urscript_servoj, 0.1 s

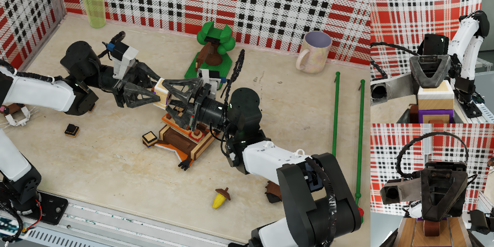R joints 35 71 30 53 -46 98, 210 -6 283, 14 98 13, 3 13 -99, 63. L joints -28 83 37 65 69 -16, 214 11 284, -15 -98 11, -99 14 -4, 42. Camera -397 -216 952, 62 17 -77, 27 -96 0
servoj([0.6187, 1.2439, 0.5180, 0.9275, -0.7963, 1.7095]) # right
rq_move(85) # right
servoj([-0.4928, 1.4522, 0.6502, 1.1348, 1.2017, -0.2714]) # left
rq_move(142) # left

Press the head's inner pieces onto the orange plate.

servoj([0.6183, 1.2421, 0.5157, 0.9487, -0.7964, 1.7124]) # right
rq_move(1) # right
servoj([-0.4933, 1.4493, 0.6437, 1.1242, 1.1972, -0.2720]) # left
rq_move(255) # left
